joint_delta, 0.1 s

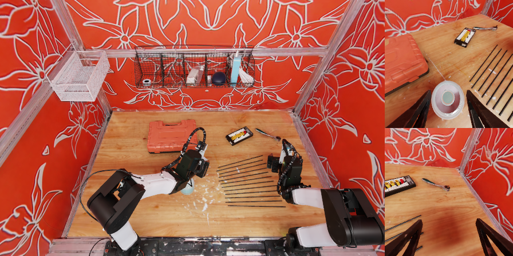R joints 1 82 19 41 19 -4, 363 -351 91, 88 -31 -37, -25 -95 20, 93. L joints -43 95 45 16 -10 -6, 348 28 90, 72 -41 -55, -50 -87 0, 61. Camera -130 69 877, 65 0 -76, 0 -100 0

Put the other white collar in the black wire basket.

L500500500500500500473
